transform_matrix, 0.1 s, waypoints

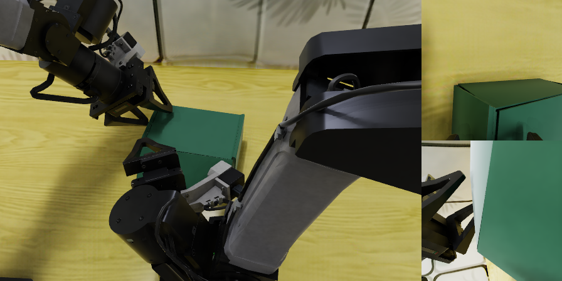R 190 83 67, 90 36 -23, -21 -10 -97, 90. L 308 97 68, 22 -58 -78, -2 -80 59, 52. Camera -148 -21 514, 67 3 -75, 5 -100 0
right matrix: 0.372 -0.211 0.904 0.190 -0.928 -0.102 0.358 0.083 0.017 -0.972 -0.233 0.067; gripper: 0.090
left matrix: 0.975 -0.025 0.221 0.308 0.112 -0.804 -0.584 0.097 0.192 0.594 -0.781 0.068; gripper: 0.052

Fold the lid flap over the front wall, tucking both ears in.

right matrix: 0.374 -0.206 0.904 0.189 -0.927 -0.096 0.362 0.083 0.012 -0.974 -0.227 0.070
left matrix: 0.983 -0.008 0.183 0.300 0.098 -0.820 -0.564 0.100 0.155 0.573 -0.805 0.049; gripper: 0.053
